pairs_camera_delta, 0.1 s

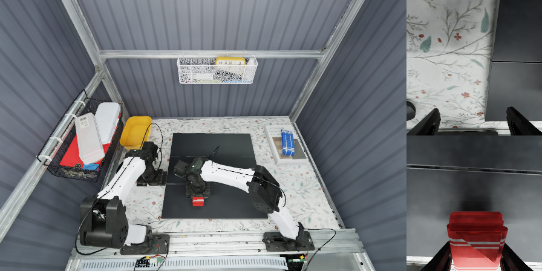R -25 287 836, -2 69 72, 100 -1 4, 51. L -228 227 825, -1 61 79, 100 -2 2, 79. Camera 887, 1 -63 -78

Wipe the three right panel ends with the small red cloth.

R: position x=+3 y=+2 z=+27 rotation rx=+4.0 ry=+1.9 rz=+0.6 grip=-7 | L: position x=+0 y=+5 z=-8 rotation rx=-1.4 ry=+0.6 rz=+0.7 grip=+1
